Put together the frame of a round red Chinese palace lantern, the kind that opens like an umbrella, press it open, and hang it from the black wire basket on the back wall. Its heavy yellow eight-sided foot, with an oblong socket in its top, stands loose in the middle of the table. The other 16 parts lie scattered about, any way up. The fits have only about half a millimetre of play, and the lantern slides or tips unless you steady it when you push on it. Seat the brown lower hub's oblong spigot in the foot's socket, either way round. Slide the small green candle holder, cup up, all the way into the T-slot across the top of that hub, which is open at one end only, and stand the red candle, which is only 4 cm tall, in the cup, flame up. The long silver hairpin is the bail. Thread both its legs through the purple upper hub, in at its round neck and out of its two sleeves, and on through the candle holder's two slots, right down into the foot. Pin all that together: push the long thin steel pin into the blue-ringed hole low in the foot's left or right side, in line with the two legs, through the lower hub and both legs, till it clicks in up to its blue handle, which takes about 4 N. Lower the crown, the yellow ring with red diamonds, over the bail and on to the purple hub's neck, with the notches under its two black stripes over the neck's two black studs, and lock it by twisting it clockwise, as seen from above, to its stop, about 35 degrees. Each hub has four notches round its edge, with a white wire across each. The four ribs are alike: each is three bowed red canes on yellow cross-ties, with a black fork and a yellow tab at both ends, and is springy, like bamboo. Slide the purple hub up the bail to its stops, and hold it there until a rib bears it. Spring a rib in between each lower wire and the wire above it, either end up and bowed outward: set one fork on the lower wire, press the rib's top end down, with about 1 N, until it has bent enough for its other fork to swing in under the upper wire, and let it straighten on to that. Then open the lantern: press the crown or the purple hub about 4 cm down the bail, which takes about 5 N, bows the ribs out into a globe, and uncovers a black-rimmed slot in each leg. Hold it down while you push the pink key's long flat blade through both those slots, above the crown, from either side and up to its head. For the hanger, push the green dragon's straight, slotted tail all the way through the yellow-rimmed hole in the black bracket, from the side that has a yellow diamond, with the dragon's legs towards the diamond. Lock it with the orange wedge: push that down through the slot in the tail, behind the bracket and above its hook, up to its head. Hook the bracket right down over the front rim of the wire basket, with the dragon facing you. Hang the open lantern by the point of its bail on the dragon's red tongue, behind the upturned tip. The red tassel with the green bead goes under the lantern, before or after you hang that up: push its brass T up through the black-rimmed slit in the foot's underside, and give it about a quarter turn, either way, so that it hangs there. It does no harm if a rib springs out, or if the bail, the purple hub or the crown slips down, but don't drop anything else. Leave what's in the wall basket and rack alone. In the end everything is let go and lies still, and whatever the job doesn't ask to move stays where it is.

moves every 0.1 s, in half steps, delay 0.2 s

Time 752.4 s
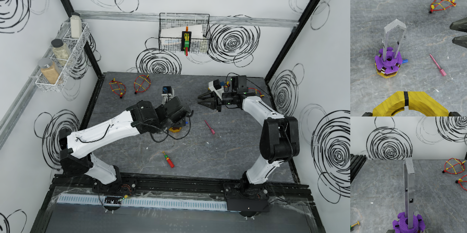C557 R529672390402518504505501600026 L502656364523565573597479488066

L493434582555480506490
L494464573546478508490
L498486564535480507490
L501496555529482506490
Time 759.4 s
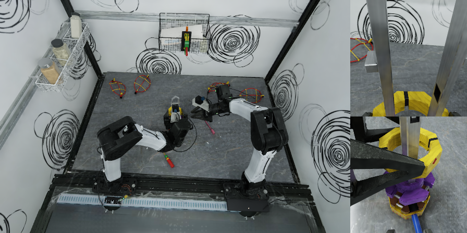C557 R524703390414550504506501600026 L503698393494517598600497507066

R499494502 L504514500
R499494502 L504512500498502499490
R499496502 L504514500
R499496502 L503520499497502501490
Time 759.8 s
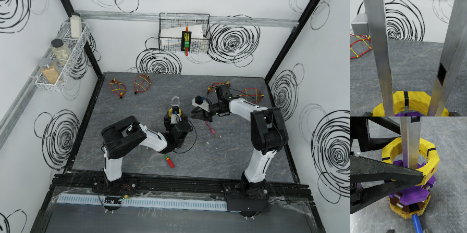C557 R524703390414550504506501600026 L503701393494517598600497507066

R499496502 L503524499
R499496502 L503516499
R500496500 L504512500498502499490
R499496502 L504508500
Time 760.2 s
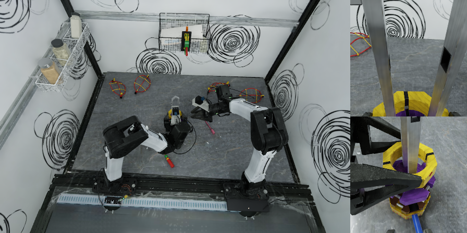C557 R524703390414550504506501600026 L503704393494518598600499507066

R500496500 L504508500
R500496500 L504506500
R499496502 L504504500
R499496502 L504504500
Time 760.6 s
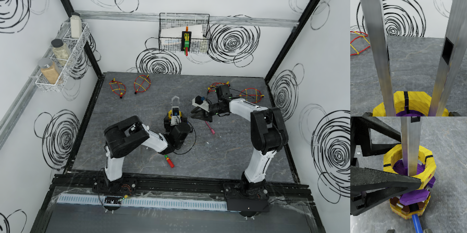C557 R524703390414550504506501600026 L503704393493518598600499507066

R500496500 L504504500
R500496500 L504504500
R500496500 L504502500
hold
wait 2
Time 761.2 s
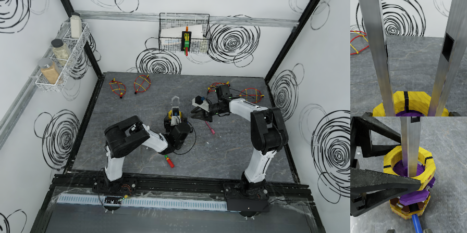C557 R524703390414550504506501600026 L503705393494519598600499506066

hold
hold
hold
hold
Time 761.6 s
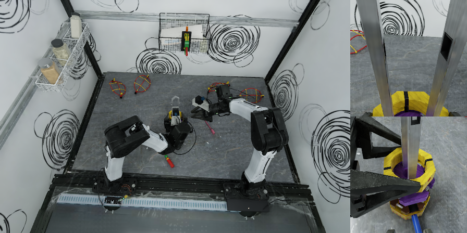C557 R524703390414550505506501600026 L503705393495519598600498506066

L503502499
L506504497503500499490
L506508497
L505512498
L501512498
L500514496501500503490
L500510496
